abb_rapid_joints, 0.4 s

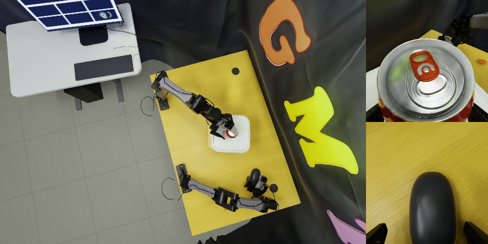R joints -29 139 117 -64 -39 -83, 474 -447 14, 34 54 -77, 82 -57 -4, 92. L joints -50 94 98 -29 2 0, 317 -76 327, 56 -71 -42, -78 -62 1, 92. Camera 59 -96 1330, 3 13 -99, 96 -27 0
T_ROB_R: MoveAbsJ [-28.6,138.9,116.5,-64.2,-38.7,-82.5], vmax, fine, tool0;
T_ROB_R: g_MoveTo 92.0;
T_ROB_L: MoveAbsJ [-50.1,93.6,98.4,-29.2,1.6,-0.5], vmax, fine, tool0;
T_ROB_L: g_MoveTo 92.0;

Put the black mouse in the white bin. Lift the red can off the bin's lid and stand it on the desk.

T_ROB_R: MoveAbsJ [-27.0,140.2,113.2,-56.4,-38.5,-79.9], vmax, fine, tool0;
T_ROB_L: MoveAbsJ [-50.2,96.5,102.1,-26.6,0.8,-0.8], vmax, fine, tool0;
